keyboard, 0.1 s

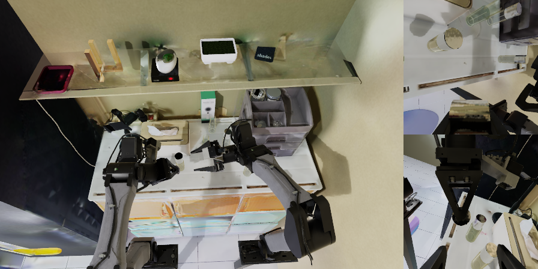R -18 703 351, -97 21 -12, -18 -31 93, 58. L -104 727 321, 56 75 36, 79 -61 4, 37. Camera 903, 0 84 55, 100 0 0

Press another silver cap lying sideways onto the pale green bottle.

R> a3 s2 q1 L> x37
